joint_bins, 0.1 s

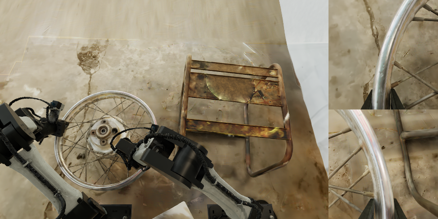R joints 60 141 73 -17 32 75, 272 60 163, 50 -22 -84, -30 -95 7, 24. L joints 43 145 78 -5 30 54, 388 478 157, 54 -19 -82, -27 -96 4, 21. Camera 14 13 1059, 44 0 -90, 0 -100 -1

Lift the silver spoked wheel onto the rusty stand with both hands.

128 125 127 127 128 127 0 128 124 127 126 128 127 0
